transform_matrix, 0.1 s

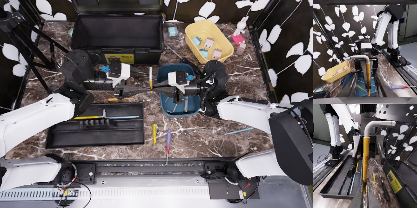R 256 -11 204, -2 100 -3, 98 3 22, 7. L 251 13 255, -1 -100 -1, -97 1 -24, 41. Camera 0 0 700, 38 -3 -93, -1 -100 3
right matrix: -0.217 0.976 -0.021 0.256 0.022 0.026 0.999 -0.011 0.976 0.217 -0.027 0.204; gripper: 0.007
left matrix: -0.241 -0.970 -0.008 0.251 -0.010 0.010 -1.000 0.013 0.970 -0.241 -0.013 0.255; gripper: 0.041

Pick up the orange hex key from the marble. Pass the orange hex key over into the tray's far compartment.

right matrix: -0.258 0.966 -0.006 0.260 -0.004 0.005 1.000 -0.007 0.966 0.258 0.002 0.219; gripper: 0.000
left matrix: -0.257 -0.967 0.005 0.250 -0.002 -0.005 -1.000 0.012 0.967 -0.257 0.000 0.262; gripper: 0.042
